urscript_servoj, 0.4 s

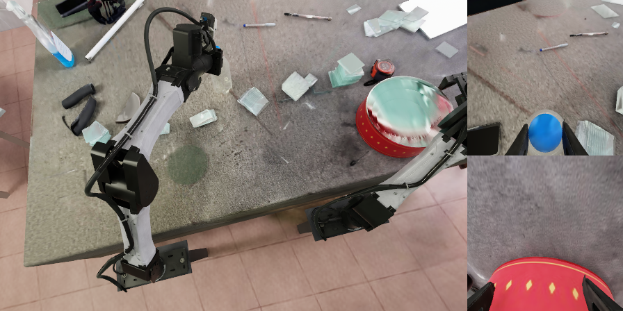R joints -61 140 128 -79 -10 29, 257 -698 60, 16 10 -98, -99 0 -16, 88. L joints -31 130 117 -20 2 2, 551 -34 198, 71 -45 -54, -55 -84 -1, 32. Camera -1 -12 776, 35 0 -94, -23 -97 -9
servoj([-1.0644, 2.4483, 2.2421, -1.3854, -0.1748, 0.5000]) # right
rq_move(10) # right
servoj([-0.5361, 2.2623, 2.0353, -0.3531, 0.0361, 0.0266]) # left
rq_move(167) # left

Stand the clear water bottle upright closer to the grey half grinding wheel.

servoj([-1.0655, 2.4353, 2.2274, -1.4113, -0.1703, 0.4904]) # right
rq_move(11) # right
servoj([-0.5338, 2.2398, 1.9869, -0.3379, 0.0195, 0.0075]) # left
rq_move(217) # left
